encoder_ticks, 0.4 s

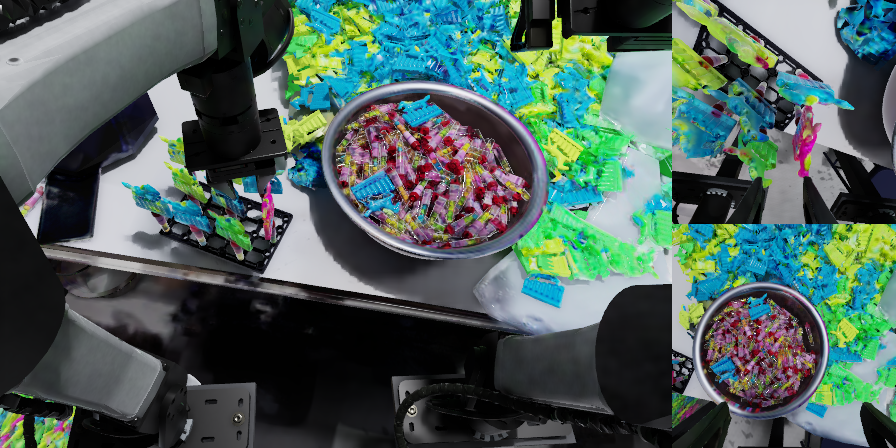R joints -13 77 99 -83 -7 -11, 280 -237 318, 49 0 -87, -1 -100 0, 93. L joints -23 88 74 -77 0 -34, 238 88 149, 0 0 -100, 20 -98 0, 30. Camera -74 11 585, 51 -5 -86, -5 -100 3
1895,2927,3177,1103,1972,1919,93,1785,3044,2895,1169,2049,1657,30

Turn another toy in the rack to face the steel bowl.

1895,2927,3177,1103,1972,1919,93,1749,3057,2905,1180,2045,1754,30
